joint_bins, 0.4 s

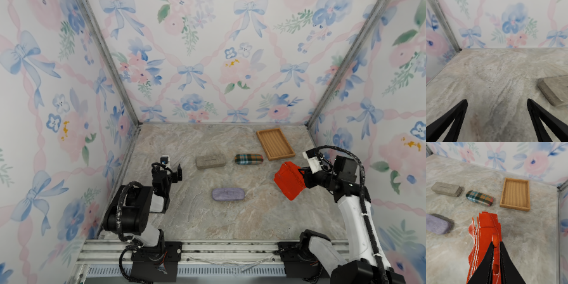R joints -18 53 47 -41 -30 -30, 276 -309 190, 71 28 -65, 38 -92 1, 9. L joints -3 90 14 58 -5 1, 367 298 71, 95 3 -31, 2 -100 -2, 93. Camera -126 88 875, 63 -1 -77, 0 -100 2

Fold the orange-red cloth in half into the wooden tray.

128 128 126 129 129 128 2 128 128 128 128 128 128 255
